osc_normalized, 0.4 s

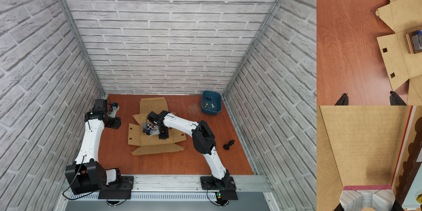R 289 15 57, 7 -11 -99, 99 8 6, 49. L 297 323 203, 42 -8 -90, -18 -98 0, 47. Camera -124 64 901, 63 -1 -78, 0 -100 1

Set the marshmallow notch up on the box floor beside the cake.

[0.005, 0.003, -0.048, -0.004, 0.000, -0.004, 0.03, -0.002, 0.000, -0.002, 0.000, 0.000, 0.000, -0.01]
